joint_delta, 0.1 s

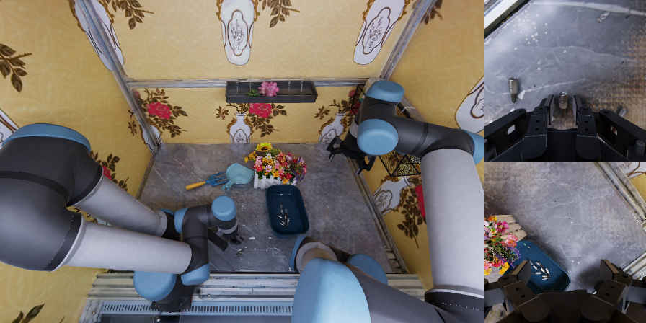R joints -205 -116 116 -89 -91 17, 329 -310 317, -1 -1 -100, -67 -74 1, 85. L joints -259 -102 159 -147 -90 137, 174 106 22, 0 0 -100, 59 81 0, 24. Camera -120 36 880, 64 2 -77, 1 -100 -2

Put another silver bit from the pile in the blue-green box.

L500490498513500500476
